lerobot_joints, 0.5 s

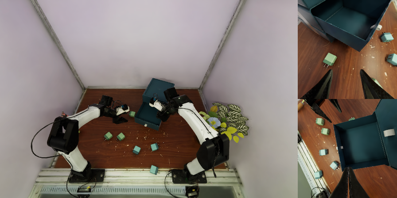R joints 20 88 82 -63 -22 -30, 304 -121 211, 18 46 -87, 83 -55 -12, 0. L joints -15 102 66 -28 41 55, 357 106 110, 16 -72 -68, -98 -22 -1, 64. Camera -113 -58 898, 63 0 -77, 1 -100 1
{"right_j1.pos": 19.8, "right_j2.pos": 87.6, "right_j3.pos": 81.8, "right_j4.pos": -63.3, "right_j5.pos": -21.8, "right_j6.pos": -30.3, "right_grip.pos": 0, "left_j1.pos": -14.9, "left_j2.pos": 101.8, "left_j3.pos": 66.2, "left_j4.pos": -28.4, "left_j5.pos": 40.6, "left_j6.pos": 54.8, "left_grip.pos": 65}

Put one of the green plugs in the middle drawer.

{"right_j1.pos": 36.0, "right_j2.pos": 77.6, "right_j3.pos": 70.3, "right_j4.pos": -59.4, "right_j5.pos": -21.8, "right_j6.pos": -45.9, "right_grip.pos": 0, "left_j1.pos": -13.8, "left_j2.pos": 143.4, "left_j3.pos": 131.0, "left_j4.pos": -79.1, "left_j5.pos": 37.1, "left_j6.pos": 92.5, "left_grip.pos": 66}
